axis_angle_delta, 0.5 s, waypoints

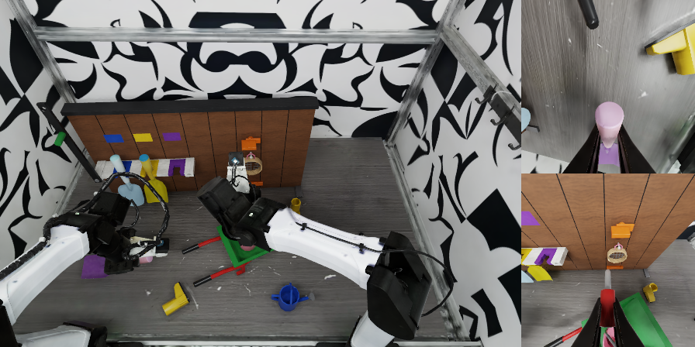R 339 -17 238, 86 3 -51, 4 -100 0, 16. L 218 253 82, 15 -11 -98, -98 -13 -14, 23. Camera -127 -58 870, 63 -2 -78, 0 -100 2

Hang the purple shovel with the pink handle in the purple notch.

right position: 0.0 0.0 0.0; gripper: 0.2
left position: 5.0 -4.8 3.6; rotation: -0.53 -0.47 0.71 24.4; gripper: 1.2
